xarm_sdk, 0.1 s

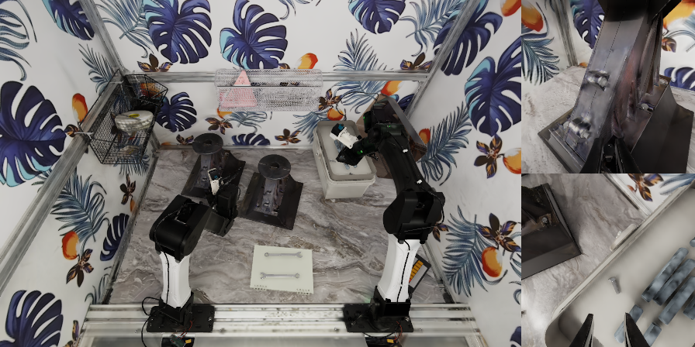R 505 -245 206, 41 34 -85, 74 -67 9, 28. L 460 248 102, 88 45 -18, 45 -89 0, 10. Camera -131 64 893, 63 0 -78, 0 -100 1
right.set_servo_cartesian([505.3, -244.9, 205.6, 173.8, -31.8, 51.1])
right.set_gripper_position(250)
left.set_servo_cartesian([460.2, 248.3, 101.6, -179.9, -79.5, 26.9])
left.set_gripper_position(89)

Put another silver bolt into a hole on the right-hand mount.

right.set_servo_cartesian([509.8, -244.5, 206.7, 173.0, -32.3, 51.6])
right.set_gripper_position(256)
left.set_servo_cartesian([458.0, 249.3, 109.4, -180.9, -79.5, 27.9])
left.set_gripper_position(0)
